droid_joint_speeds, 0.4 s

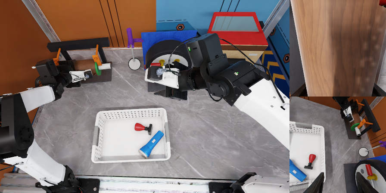R joints 33 84 83 -41 -28 -50, 295 -19 279, 29 74 -61, 93 -6 36, 55. L joints 13 105 58 16 15 93, 502 375 111, 86 -7 -50, -51 -6 -86, 83. Camera -5 -11 720, 50 7 -86, 3 -100 -6

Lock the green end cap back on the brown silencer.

[0.00, 0.00, 0.00, 0.00, 0.00, 0.00, 0.44, 0.00, 0.04, 0.05, -0.01, 0.00, 0.00, 0.57]
